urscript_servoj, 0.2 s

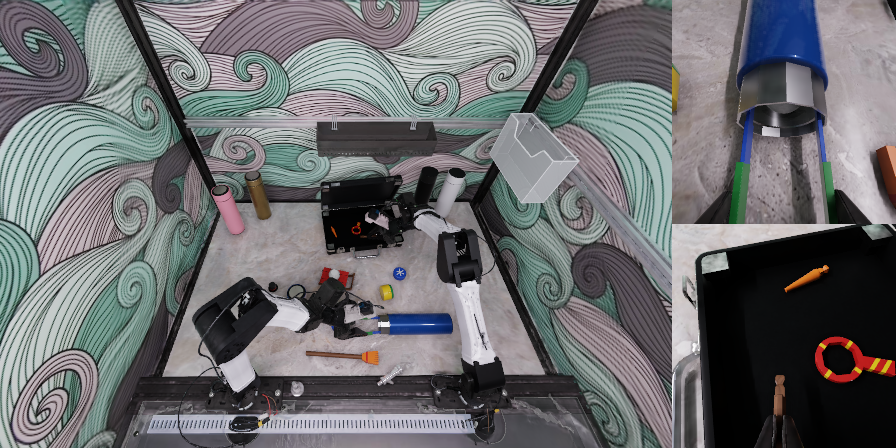R joints 12 148 121 -43 -49 -62, 519 -77 44, 9 78 -61, 99 -14 -3, 6. L joints -48 98 33 18 31 30, 179 -22 35, 0 -78 -63, -100 0 0, 58. Camera -131 56 876, 65 0 -76, 0 -100 -1
servoj([0.2125, 2.5902, 2.1122, -0.7516, -0.8514, -1.0752]) # right
rq_move(240) # right
servoj([-0.8358, 1.7143, 0.5765, 0.3069, 0.5477, 0.5200]) # left
rq_move(106) # left

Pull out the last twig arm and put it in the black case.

rq_move(201) # right
servoj([-0.8057, 1.6854, 0.5488, 0.2698, 0.5831, 0.5563]) # left
rq_move(110) # left
